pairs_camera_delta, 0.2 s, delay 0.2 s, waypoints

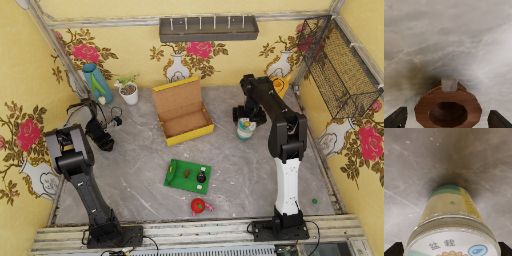R 249 -19 1003, 2 57 82, 100 5 -6, 88. L -401 73 1015, 2 58 82, 73 55 -40, 78. Camera 919, -2 -55 -84

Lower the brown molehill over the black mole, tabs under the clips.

R: position x=+0 y=+0 z=-1 rotation rx=+0.3 ry=+0.1 rz=+0.0 grip=+1 | L: position x=+2 y=+5 z=+9 rotation rx=+1.0 ry=+0.6 rz=+0.9 grip=-1
